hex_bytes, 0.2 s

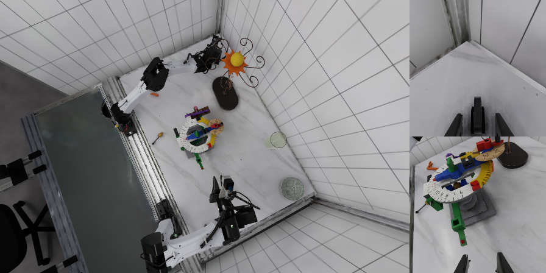R 55 768 -53, -19 50 84, 97 25 7, 29. L 61 950 703, 28 50 82, 94 0 -33, 33. Camera 976, 0 98 17, 100 0 0

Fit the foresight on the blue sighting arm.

800800800800800800B5C800800800800800800AC1
